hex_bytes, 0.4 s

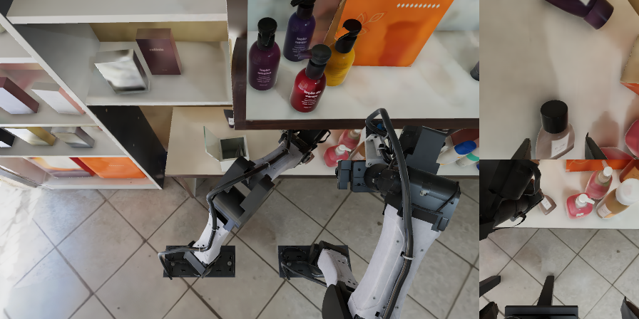R 274 601 218, 0 88 47, 100 -1 1, 92. L 199 863 408, 20 86 48, 77 -44 46, 40. Camera 920, -1 92 38, 100 1 0

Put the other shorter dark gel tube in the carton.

80080080080080080000082C7F897188A75B7BBA04
